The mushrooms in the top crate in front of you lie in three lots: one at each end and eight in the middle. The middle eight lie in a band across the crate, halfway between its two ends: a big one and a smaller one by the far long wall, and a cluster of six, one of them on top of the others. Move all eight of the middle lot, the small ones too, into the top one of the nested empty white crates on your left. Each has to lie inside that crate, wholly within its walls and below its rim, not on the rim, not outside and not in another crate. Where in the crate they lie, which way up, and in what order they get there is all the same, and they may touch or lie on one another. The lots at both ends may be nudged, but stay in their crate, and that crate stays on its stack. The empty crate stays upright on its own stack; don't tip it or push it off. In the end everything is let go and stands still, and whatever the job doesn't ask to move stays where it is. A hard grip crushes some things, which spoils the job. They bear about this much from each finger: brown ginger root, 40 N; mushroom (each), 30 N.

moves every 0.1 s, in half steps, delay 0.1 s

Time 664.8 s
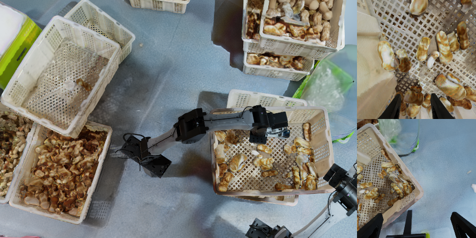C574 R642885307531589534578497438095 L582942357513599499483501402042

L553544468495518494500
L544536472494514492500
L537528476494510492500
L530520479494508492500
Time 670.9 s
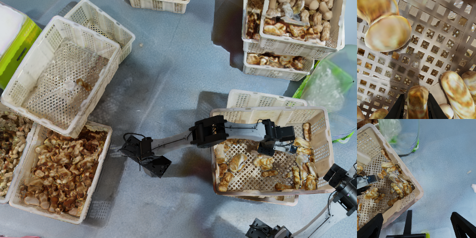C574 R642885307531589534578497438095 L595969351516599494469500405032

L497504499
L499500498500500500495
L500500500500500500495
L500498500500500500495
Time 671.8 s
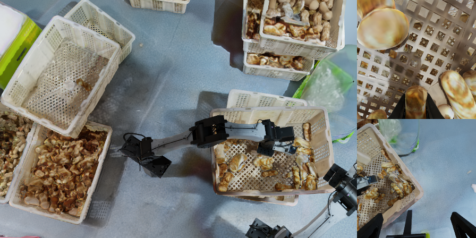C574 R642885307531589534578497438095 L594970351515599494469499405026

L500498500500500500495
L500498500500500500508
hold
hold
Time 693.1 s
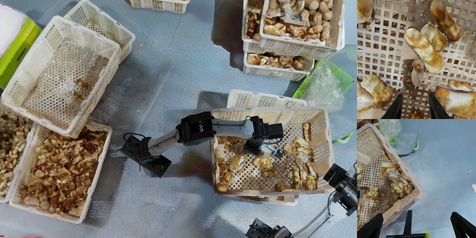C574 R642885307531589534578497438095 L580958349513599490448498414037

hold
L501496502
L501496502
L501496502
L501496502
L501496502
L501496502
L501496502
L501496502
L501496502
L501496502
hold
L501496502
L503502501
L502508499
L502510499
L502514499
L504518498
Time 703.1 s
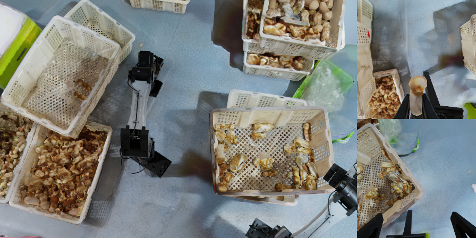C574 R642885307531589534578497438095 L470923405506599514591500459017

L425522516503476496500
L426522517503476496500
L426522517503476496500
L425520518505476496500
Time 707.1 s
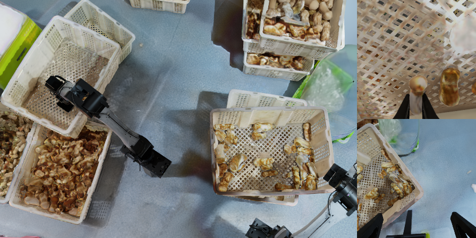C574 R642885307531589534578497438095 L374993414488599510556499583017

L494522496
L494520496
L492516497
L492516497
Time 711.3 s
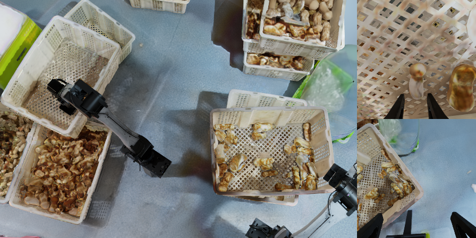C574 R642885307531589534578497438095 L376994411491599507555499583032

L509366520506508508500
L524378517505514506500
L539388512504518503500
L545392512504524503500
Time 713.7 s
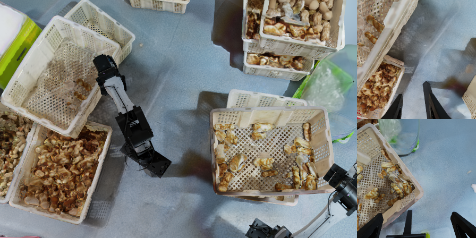C574 R642885307531589534578497438095 L437937411497599517599501513037

L593462487509532496500
L595464486509532496500
L595466486507532497505
L594466484507530497505
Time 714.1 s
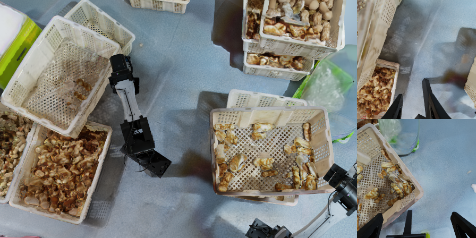C574 R642885307531589534578497438095 L452933409500598518600501494039

L593466480506528495500
L591468477506526495500
L588468476506526495500
L587470474506524495500
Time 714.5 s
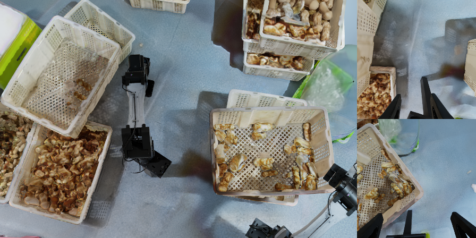C574 R642885307531589534578497438095 L467930407504598518597500475041

L586472472507524497500
L584470471507524497500
L581470470509522496500
L578470469509522496500
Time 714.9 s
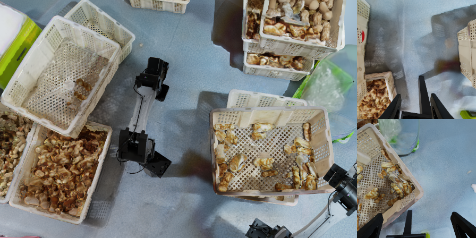C574 R642885307531589534578497438095 L481929402508598516591499459041

L578468469509522496505
L578466469508522494505
L578464469510522493500
L579460471512522492500
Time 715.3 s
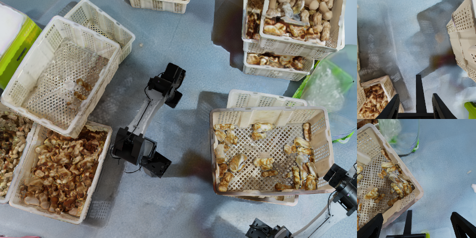C574 R642885307531589534578497438095 L494928395511598514583499444046

L581462470512522492500
L580462468509520491500
L580466468507520492500
L579470467507522492500
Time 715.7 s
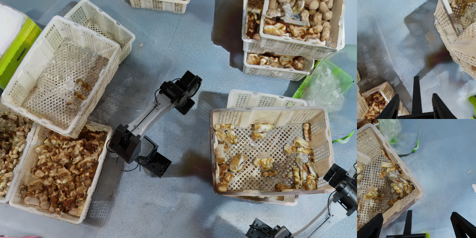C574 R642885307531589534578497438095 L507925388514598513572499431046

L580472464507522492500
L580472464506522490500
L583472465507522488500
L585474464507522488500
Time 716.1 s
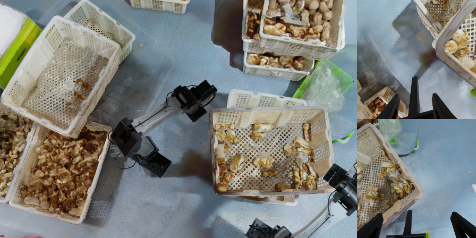C574 R642885307531589534578497438095 L519925380515598510560500420046

L587474463507524488500
L590476461507524486500
L590478461507524486500
L589480460506524484500
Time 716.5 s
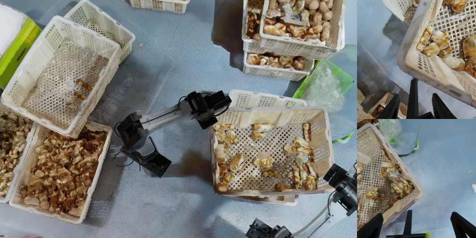C574 R642885307531589534578497438095 L530926372516598508547500412046

L591480459506526484500
L591482459506526484500
L593484458504526485500
L592486456504528485500
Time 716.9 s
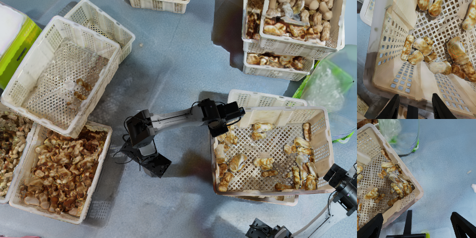C574 R642885307531589534578497438095 L542928364518598506533500406046

L593490453503530483500
L592492452503532483500
L591494450501532484500
L593496449501534484500
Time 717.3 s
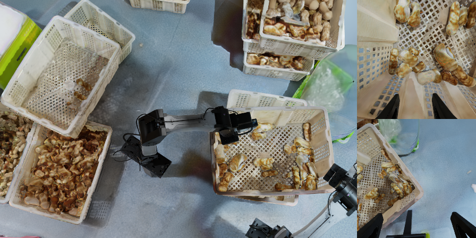C574 R642885307531589534578497438095 L553932356519598504519501402046

L591502450499534483500
L590506448499534483500
L588512447497532484500
L589516444497530484500
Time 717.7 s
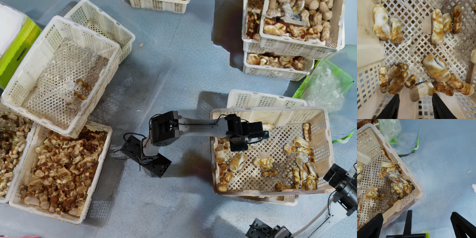C574 R642885307531589534578497438095 L562937350519598502506501400046

L583522447497526484500
L580528449497524484500
L572532457495518485500
L566528462494514483500
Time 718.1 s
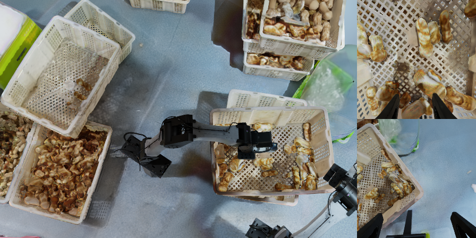C574 R642885307531589534578497438095 L571948343519598500493501400046

L560518467494512483500
L551510473496510482500
L544506477495508485500
L537504480495506485500
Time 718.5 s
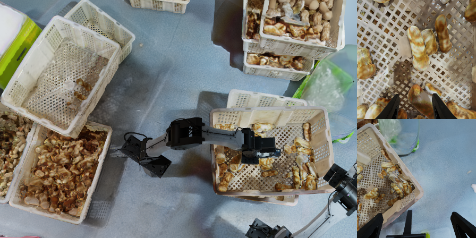C574 R642885307531589534578497438095 L576954341521598499490501401046

L531504481496506487500
L526504481495504489500
L522506481496504491500
L516510483495504494500
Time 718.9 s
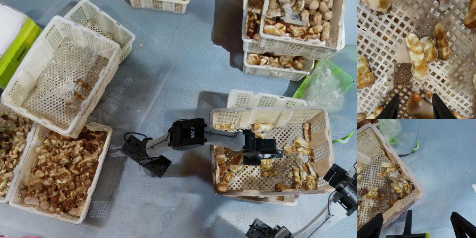C574 R642885307531589534578497438095 L578956340524597499489501401046

L515510486495504494500
L514508487495504494500
L514502487495504494500
L514496487495504494500
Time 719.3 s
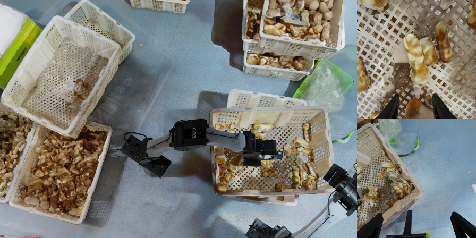C574 R642885307531589534578497438095 L579958340523597498489501401046

L514492487495504494500
L512492488495504494500
L511492486495504494500
L511492486495504494500
L510492489497504495500
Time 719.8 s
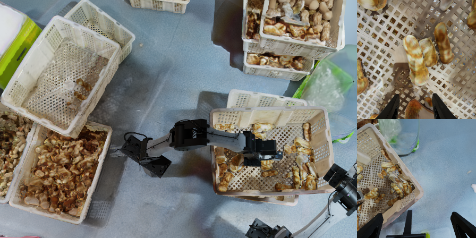C574 R642885307531589534578497438095 L579959339525597497489500401046

L506494490
L504494494
L503494496
L500496500
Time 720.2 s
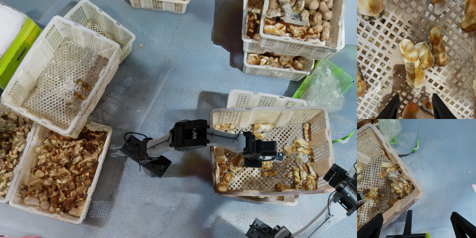C574 R642885307531589534578497438095 L580958338526597496487499401046

L501496502
L501496502
L501496502
L501496502
L501496502
hold
L501496502
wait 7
L503502501
L503508501
L504512500
L507516501
L507524501
L505526502
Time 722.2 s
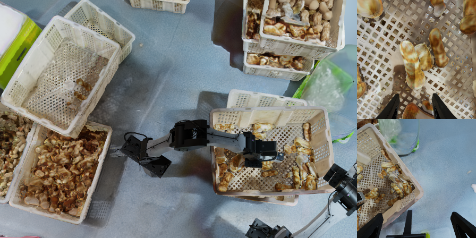C574 R642885307531589534578497438095 L581958338527596496487500401046

L504534500
L503540501
L501544502
L500546500
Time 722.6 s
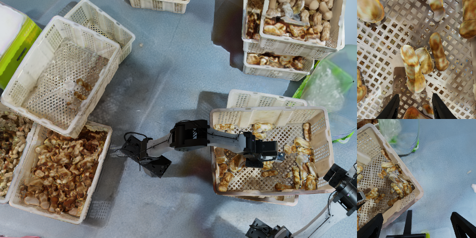C574 R642885307531589534578497438095 L582959338529596496487500401046

L500546500
L500544500
L500546500
L500546500
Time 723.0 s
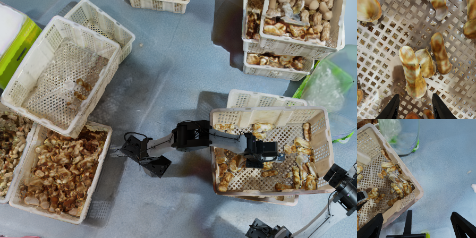C574 R642885307531589534578497438095 L583961338528596496487500401046

L500544500
L500544500
L502546499
L502544499
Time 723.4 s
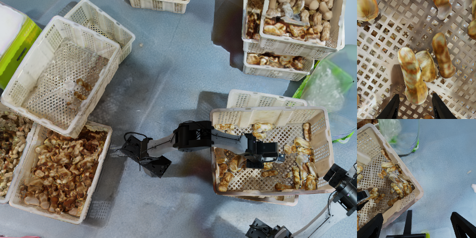C574 R642885307531589534578497438095 L584964338528596496487500401046

L500538500
L499530498
L499526498499500503495
L499526498500498504495
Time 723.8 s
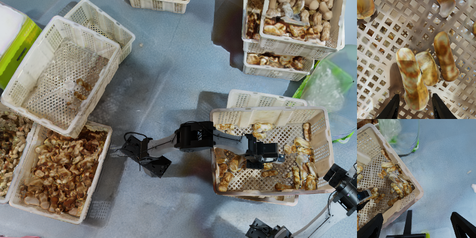C574 R642885307531589534578497438095 L584966338528596496487500401044

L497526499500498504495
L497524499
L499512498
hold
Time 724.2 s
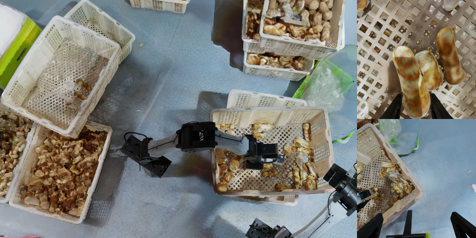C574 R642885307531589534578497438095 L583969338526597496487499401040

L504498498
hold
L503498501500500500495
L501498502500500500495
L501498502500500500495
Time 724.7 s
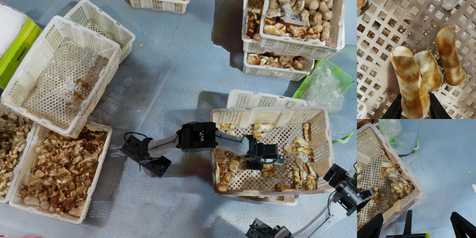C574 R642885307531589534578497438095 L583969337526597496487499401035

L501498502500500500495
hold
hold
hold
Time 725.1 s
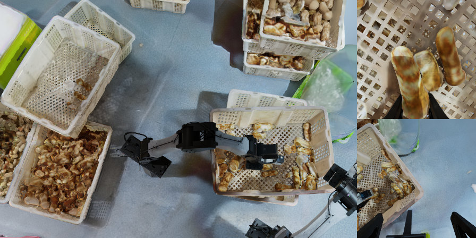C574 R642885307531589534578497438095 L583969337526597496487499401033

hold
L501498502500500500495
L501498502500500500508
hold
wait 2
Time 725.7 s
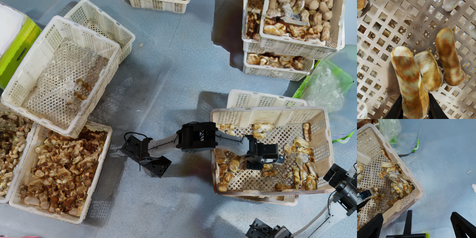C574 R642885307531589534578497438095 L583969337526597496487499401033

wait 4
L504486498
L506472499
L508444503
L505424506
L495408513500498500500
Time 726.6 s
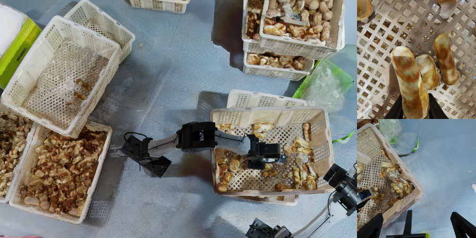C574 R642885307531589534578497438095 L585965337525597496487499401033

L485394520499496498500
L474384530500492496500
L473378535500488496500
L466382536500484496500
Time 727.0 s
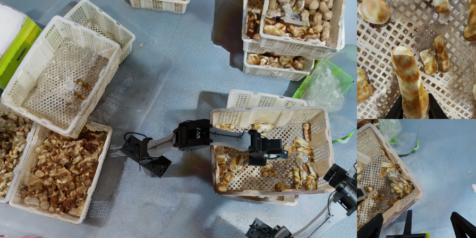C574 R642885307531589534578497438095 L583953341524597497490499400033

L463388538500480496500
L453398540501476497500
L448400545501472497500
L445404548501470497500
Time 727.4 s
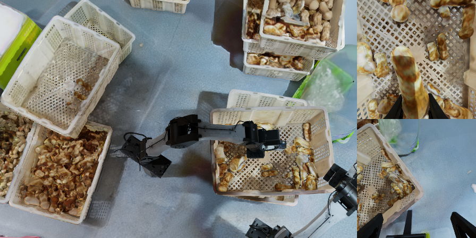C574 R642885307531589534578497438095 L578940346525597498499499400033

L444406549500468496500
L438412552502468495500
L434416552503468496500
L427426551503468496500
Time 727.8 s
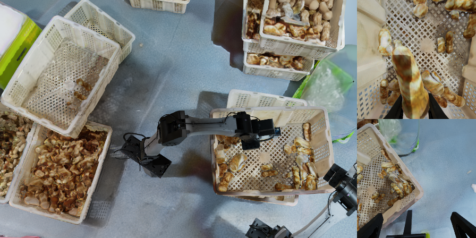C574 R642885307531589534578497438095 L571928354526596502514498401033

L420440551502468499500
L414450552501468502500
L410458552501468502500
L409464550501468502500
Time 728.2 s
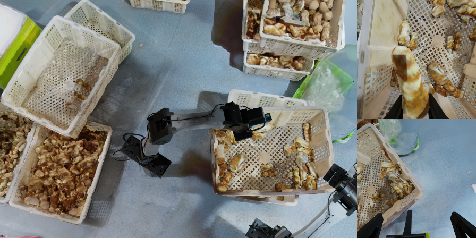C574 R642885307531589534578497438095 L561919362526596506529498404033

L405468547501468502500
L407472547503470501500
L405478547503470501500
L405482547503470501500
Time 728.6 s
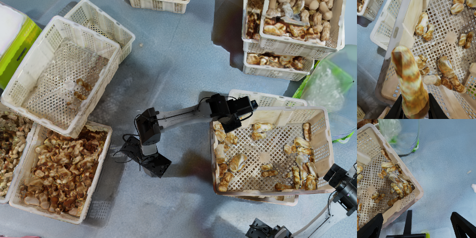C574 R642885307531589534578497438095 L548915370525596510543498410033

L405486547503470501500
L406490545503470501500
L404494541503470501500
L406496540503470501500
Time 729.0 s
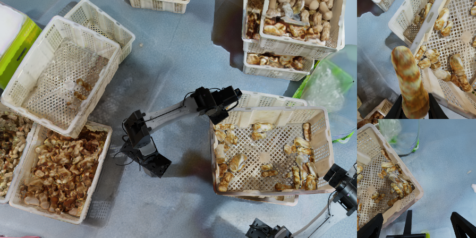C574 R642885307531589534578497438095 L535913378523596514557498418033

L405500539503472501500
L407502538503472501500
L406506536501474502500
L407508533501474502500
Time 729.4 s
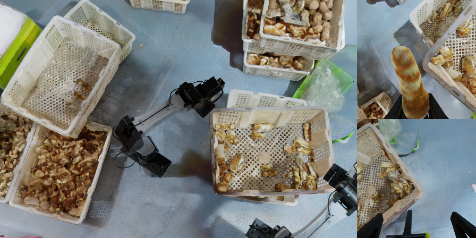C574 R642885307531589534578497438095 L521913386520596518570498429033

L409510532501476502500
L411510527501478502500
L413512526503480501500
L414512523502482499500
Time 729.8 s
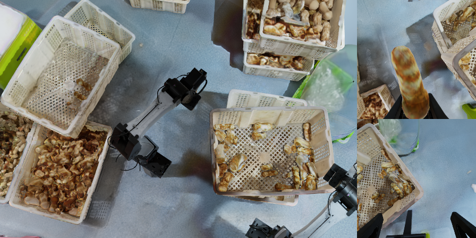C574 R642885307531589534578497438095 L507914393515596521582500442033

L415514523502482499500
L418514524501482497500
L423514524501482497500
L425514525501484497500
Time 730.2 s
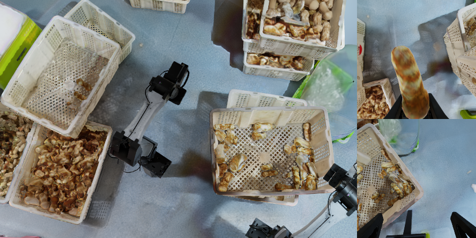C574 R642885307531589534578497438095 L492916399511597523590500456033

L425514525503484496500
L425514525503484496500
L427516524505484497500
L430516525505484497500
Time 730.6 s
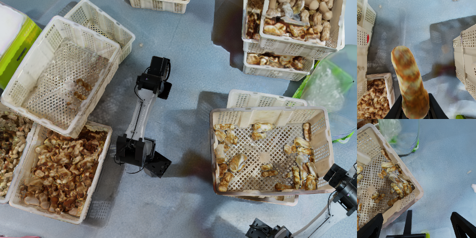C574 R642885307531589534578497438095 L477918404507597524595500470033

L428518526504484498500
L427518528503484496500
L427520528503484496500
L427520528503484496500
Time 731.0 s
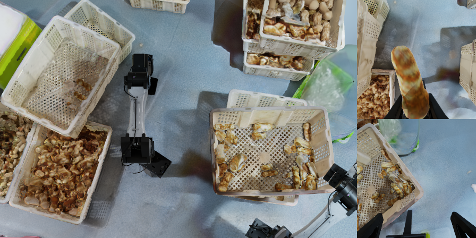C574 R642885307531589534578497438095 L463921408504597524599500484033

L430516529505484497500
L428516530505484497500
L427512533506482499500
L424510536508482498500
